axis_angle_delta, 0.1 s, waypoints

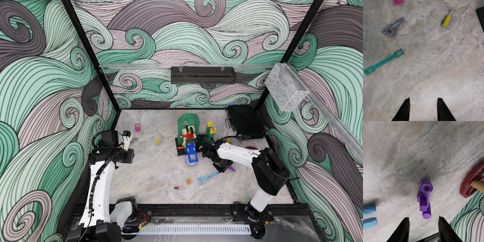R 232 -212 57, 13 -52 -84, 50 -70 51, 38. L 234 324 189, 47 -7 -88, -14 -99 0, 34. Camera -126 57 887, 64 0 -76, 0 -100 0

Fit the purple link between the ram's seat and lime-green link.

right position: 0.4 -0.8 -1.6; rotation: -0.03 0.22 0.97 1.3; gripper: 3.9
left position: -0.1 -0.1 0.0; rotation: 0.52 0.49 0.71 0.4; gripper: 3.5
